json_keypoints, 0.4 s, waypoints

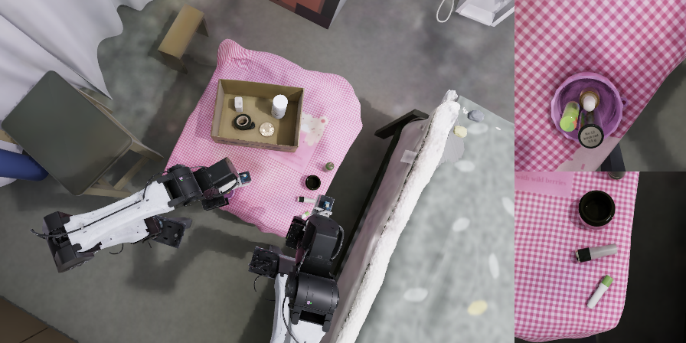R 169 -237 244, 48 -7 -87, -5 -100 5, 59. L 184 30 141, 8 -17 -98, -84 -55 2, 60. Camera 154 -94 930, 15 4 -99, 29 -96 0
{"right": {"points": [110.5, -229.3, 348.5, 170.5, -197.9, 241.8, 166.9, -277.0, 246.0]}, "left": {"points": [173.4, 50.7, 258.5, 150.3, 8.2, 141.7, 216.8, 51.8, 139.7]}}

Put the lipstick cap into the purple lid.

{"right": {"points": [110.5, -229.3, 347.8, 170.9, -197.3, 241.2, 167.3, -277.6, 245.5]}, "left": {"points": [172.1, 58.6, 260.2, 149.2, 20.0, 141.8, 215.6, 65.1, 141.5]}}
